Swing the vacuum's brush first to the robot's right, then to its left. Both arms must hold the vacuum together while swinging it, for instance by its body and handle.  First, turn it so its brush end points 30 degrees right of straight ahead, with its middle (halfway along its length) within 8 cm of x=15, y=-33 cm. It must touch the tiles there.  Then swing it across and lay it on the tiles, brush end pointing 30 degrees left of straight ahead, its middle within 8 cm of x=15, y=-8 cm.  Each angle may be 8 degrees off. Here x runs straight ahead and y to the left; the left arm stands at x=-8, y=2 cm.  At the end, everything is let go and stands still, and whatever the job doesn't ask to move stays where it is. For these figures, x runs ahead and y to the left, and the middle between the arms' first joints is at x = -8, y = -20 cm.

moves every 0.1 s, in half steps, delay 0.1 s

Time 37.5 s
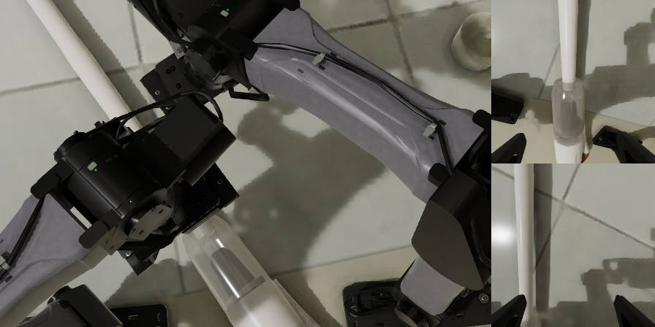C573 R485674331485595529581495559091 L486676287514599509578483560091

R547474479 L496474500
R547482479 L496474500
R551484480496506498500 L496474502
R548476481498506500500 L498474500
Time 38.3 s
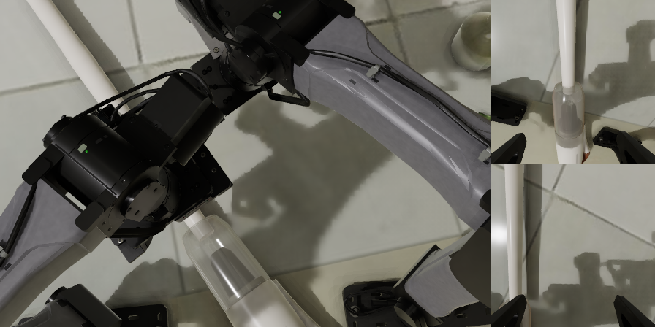C573 R494672330484594529580495560091 L484674289514599509579484559091

R536482482496506500500 L500476498
R530482483498506502500 L500476496
R524484483498506502500 L500476496
R520482482498506502500 L501478494
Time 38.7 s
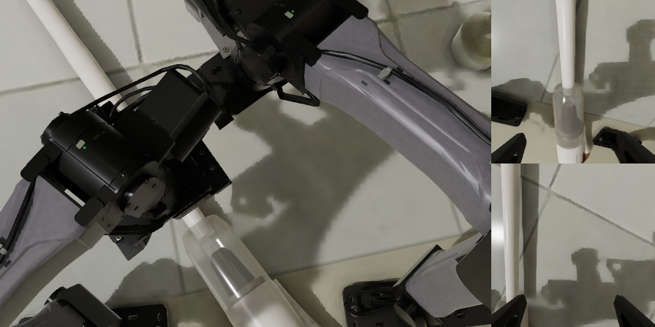C573 R497671329485594529580495560091 L484674290514599509580484558091

R518480486498508502500 L503478494
R517480488498508502500 L503478494
R517480488498508502500 L503478494
R518480486498508502500 L503478494
R517480488498508502500 L503478494
R517480488498508502500 L503478494
R518480486498508502500 L501482494
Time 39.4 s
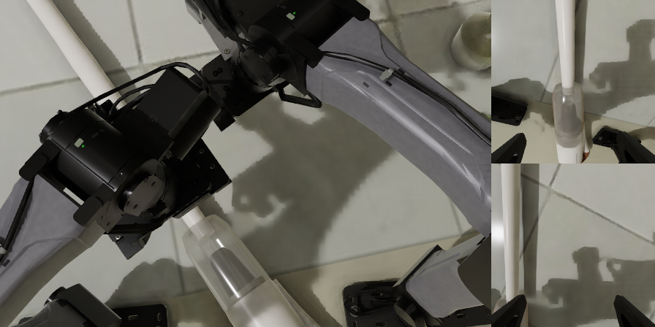C573 R497672329484595529580495560091 L484673290514599509580483558091

R517482488498508500500 L499490494
R517482488498508500500 L499496494
R517480488498508502500 L500496496
R517480488498508502500 L500496496
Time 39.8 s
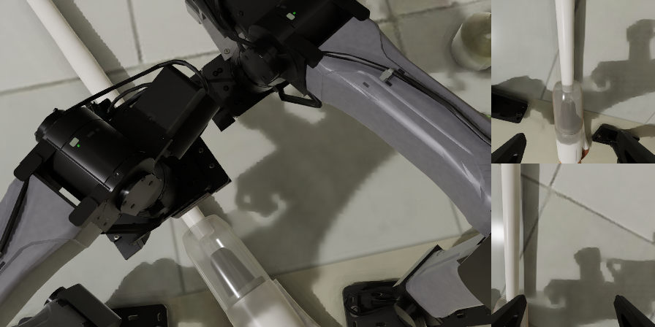C573 R497672329484595529580495560091 L484672289515599508580483558091

R517480488498508500500 L500496498
R517482488498508500500 L500496498
R517480488498508502500 L500496498
R517480488498508502500 L500496498
R517480488498508500500 L500496498
R517480488498508500500 L500496498
R517480488498508502500 L500496498
R517480488498508502500 L500496500
R517480488498508502500 L500496500
R517480488498508502500 L500496500
R517480488500508502500 L502496500
R515482490500508502500 L502496500
R511486493500506500500 L500496500
R509494495498506500500 L500496500
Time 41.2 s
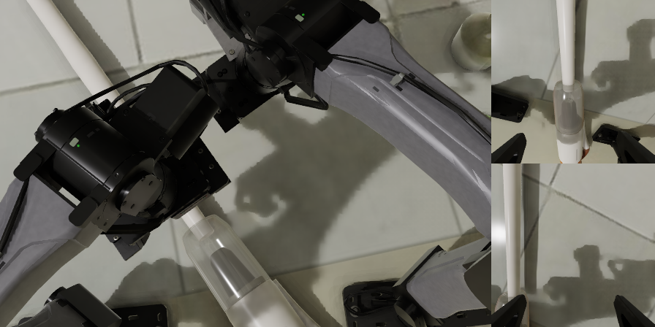C573 R498670328484594529580495560091 L484672289515599508580484558091

R506496497498506500500 L500496500
R506494499498506500500 L500496500
R506494499498506500500 L500496500
R504494498500506500500 L500496500
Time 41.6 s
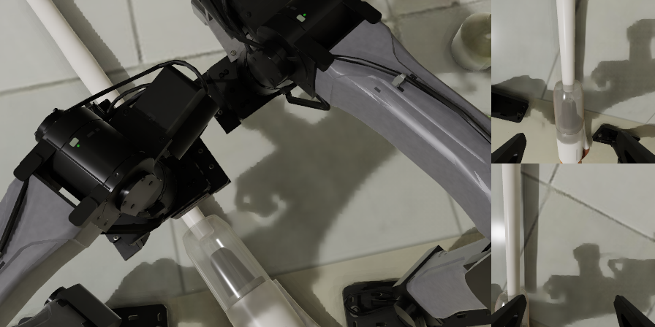C573 R499670328484595528580495560091 L484672289515599508580484558091

done
